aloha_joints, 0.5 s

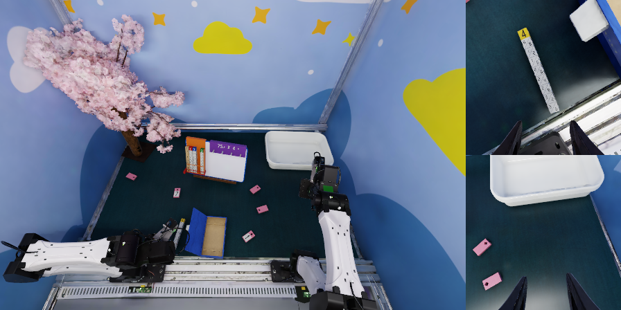R joints -10 54 54 -49 1 1, 265 -357 212, 65 -13 -75, -21 -98 -1, 39. L joints -84 41 31 -69 -21 -49, 74 197 82, 39 -14 -91, -53 -85 -10, 49. Camera -135 -51 894, 63 -1 -78, 0 -100 1
[-1.474, 0.712, 0.540, -1.203, -0.375, -0.856, 0.51, -0.174, 0.944, 0.945, -0.849, 0.015, 0.015, 0.41]

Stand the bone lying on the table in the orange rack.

[-1.328, 0.649, 0.440, -1.034, -0.411, -0.808, 0.52, -0.174, 0.944, 0.945, -0.849, 0.015, 0.014, 0.42]
